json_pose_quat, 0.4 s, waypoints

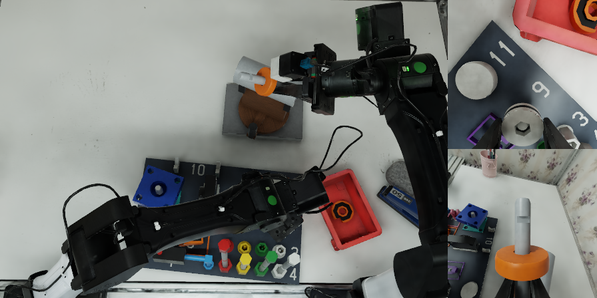R 345 -114 298, 19 83 -52, 96 -5 27, 14. L 183 -139 49, 17 -21 -96, -78 -63 0, 41. Camera -23 -23 990, 34 0 -94, 1 -100 1
{"right": {"position": [0.345, -0.114, 0.298], "rotation": [0.240, -0.586, -0.648, -0.424], "gripper": 0.014}, "left": {"position": [0.183, -0.139, 0.049], "rotation": [0.061, 0.894, -0.427, 0.123], "gripper": 0.041}}

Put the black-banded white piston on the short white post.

{"right": {"position": [0.345, -0.114, 0.297], "rotation": [0.240, -0.585, -0.648, -0.423], "gripper": 0.000}, "left": {"position": [0.184, -0.139, 0.028], "rotation": [0.059, 0.893, -0.427, 0.127], "gripper": 0.000}}
